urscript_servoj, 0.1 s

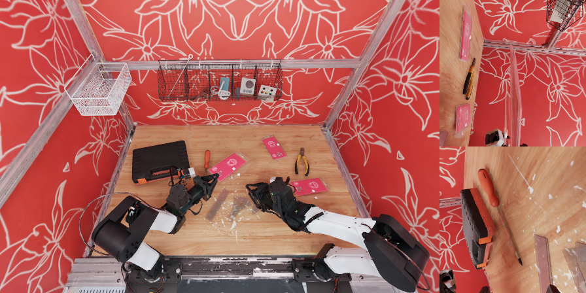R joints 42 74 27 17 0 90, 269 -64 105, 65 57 -50, -37 -33 -87, 40. L joints -29 88 16 71 17 -95, 302 77 158, 69 -72 -1, 7 6 100, 9. Camera -133 58 875, 64 0 -77, 0 -100 -1
servoj([0.7302, 1.2958, 0.4661, 0.2964, 0.0042, 1.5730]) # right
rq_move(146) # right
servoj([-0.5085, 1.5441, 0.2802, 1.2406, 0.3022, -1.6498]) # left
rq_move(231) # left

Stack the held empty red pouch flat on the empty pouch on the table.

servoj([0.6770, 1.2425, 0.5005, 0.3862, -0.0124, 1.5651]) # right
rq_move(241) # left
